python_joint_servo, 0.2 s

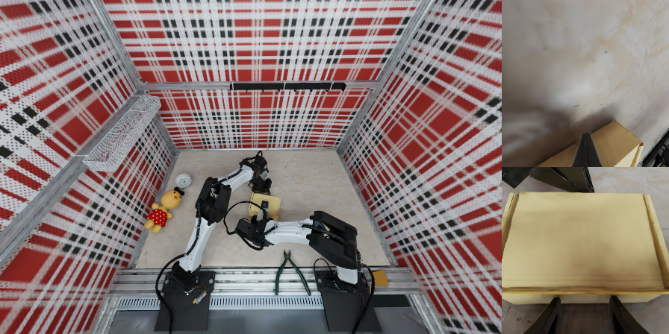R joints 68 116 67 -31 47 75, 253 -6 25, 72 -17 -67, -22 -98 2, 50. L joints -32 138 113 -51 30 -22, 392 -41 30, -10 -53 -84, -21 -82 54, 0. Camera -54 54 799, 64 0 -77, 0 -100 -1
right.servo_j([1.183, 2.031, 1.171, -0.540, 0.815, 1.307])
right.gripper.move(0.050)
left.servo_j([-0.566, 2.415, 1.978, -0.896, 0.527, -0.387])
left.gripper.move(0.000)

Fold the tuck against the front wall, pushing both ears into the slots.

right.servo_j([1.166, 2.031, 1.162, -0.529, 0.798, 1.308])
left.servo_j([-0.568, 2.408, 1.988, -0.927, 0.527, -0.390])
